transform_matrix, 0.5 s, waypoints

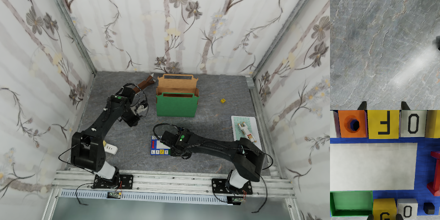R 155 -36 56, 16 -1 -99, 2 -100 1, 21. L 293 221 115, 11 -13 -99, -72 -70 2, 34. Camera -122 33 974, 50 2 -86, 4 -100 0
right matrix: 0.986 0.017 0.163 0.155 0.019 -1.000 -0.009 -0.036 0.163 0.012 -0.987 0.056; gripper: 0.021
left matrix: 0.690 -0.716 0.107 0.293 -0.704 -0.698 -0.132 0.221 0.169 0.016 -0.985 0.115; gripper: 0.034

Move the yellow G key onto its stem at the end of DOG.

right matrix: 0.986 0.019 0.163 0.157 0.021 -1.000 -0.009 -0.034 0.163 0.012 -0.987 0.051; gripper: 0.032
left matrix: 0.690 -0.715 0.107 0.293 -0.703 -0.698 -0.131 0.221 0.169 0.015 -0.986 0.115
